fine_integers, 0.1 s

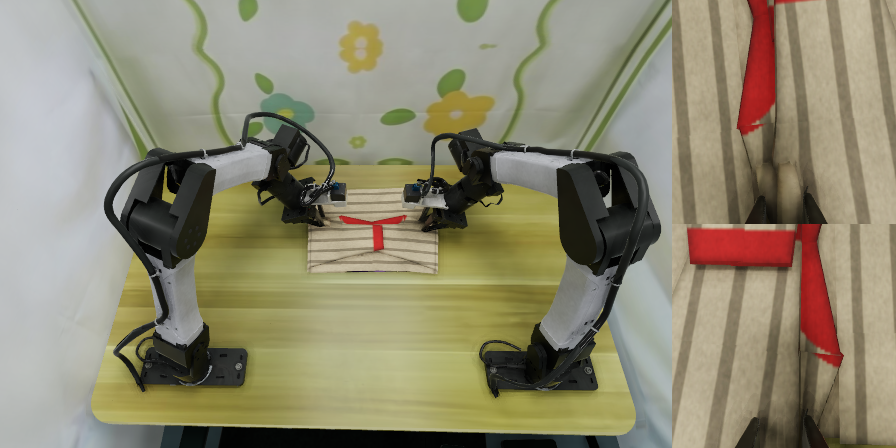R 313 -142 29, -4 51 -86, 100 4 -3, 22. L 321 97 32, -7 -51 -86, -99 10 2, 18. Camera -165 33 837, 51 3 -86, 2 -100 -2
31261,-14245,2896,-18767,-19367,-4886,2166,32118,9684,3218,18087,-19929,4791,1782

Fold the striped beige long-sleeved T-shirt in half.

31431,-14234,3358,-18791,-19385,-5082,2044,32023,9559,3315,17981,-19927,4888,1656
